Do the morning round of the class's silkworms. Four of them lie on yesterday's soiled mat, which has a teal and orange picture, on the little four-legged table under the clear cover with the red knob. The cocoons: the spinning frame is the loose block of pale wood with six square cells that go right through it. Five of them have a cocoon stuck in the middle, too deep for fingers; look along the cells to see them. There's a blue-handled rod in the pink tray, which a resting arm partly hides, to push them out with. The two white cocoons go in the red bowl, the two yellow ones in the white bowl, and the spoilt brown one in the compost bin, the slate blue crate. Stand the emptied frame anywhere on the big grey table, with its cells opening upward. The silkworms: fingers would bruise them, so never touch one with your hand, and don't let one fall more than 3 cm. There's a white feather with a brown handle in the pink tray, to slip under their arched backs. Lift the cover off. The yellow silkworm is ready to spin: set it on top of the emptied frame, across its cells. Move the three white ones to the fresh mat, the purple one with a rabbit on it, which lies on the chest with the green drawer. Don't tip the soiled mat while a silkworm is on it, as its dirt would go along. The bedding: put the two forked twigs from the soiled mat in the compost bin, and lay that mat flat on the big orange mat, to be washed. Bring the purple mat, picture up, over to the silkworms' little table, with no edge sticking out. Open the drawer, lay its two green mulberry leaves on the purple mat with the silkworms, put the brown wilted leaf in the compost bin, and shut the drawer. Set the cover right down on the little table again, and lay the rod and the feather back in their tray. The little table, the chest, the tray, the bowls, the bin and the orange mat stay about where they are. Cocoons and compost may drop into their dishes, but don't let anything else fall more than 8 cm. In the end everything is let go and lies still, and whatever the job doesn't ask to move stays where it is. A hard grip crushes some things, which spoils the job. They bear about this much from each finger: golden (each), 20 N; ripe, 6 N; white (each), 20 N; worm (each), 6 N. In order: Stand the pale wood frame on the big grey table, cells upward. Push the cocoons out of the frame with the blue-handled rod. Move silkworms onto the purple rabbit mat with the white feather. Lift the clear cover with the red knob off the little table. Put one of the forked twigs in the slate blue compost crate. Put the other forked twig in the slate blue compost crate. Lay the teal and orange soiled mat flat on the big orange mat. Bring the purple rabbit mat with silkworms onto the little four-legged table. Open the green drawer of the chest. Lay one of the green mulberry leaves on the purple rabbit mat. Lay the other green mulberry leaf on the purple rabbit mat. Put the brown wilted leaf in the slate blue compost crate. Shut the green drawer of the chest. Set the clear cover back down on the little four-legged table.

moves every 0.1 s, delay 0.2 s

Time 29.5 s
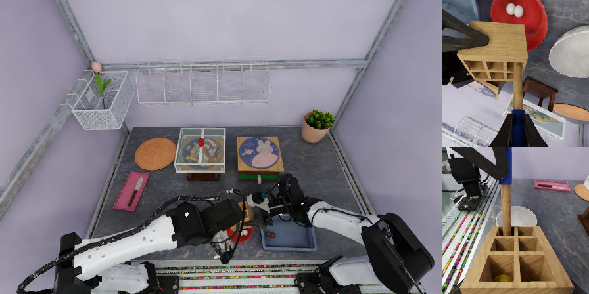C550 R514689327406534494494499600070 L497670325521580557409538481013

L481475496503501494490
L485481497502500495490
L489487498501500496490
R499500499 L492489500
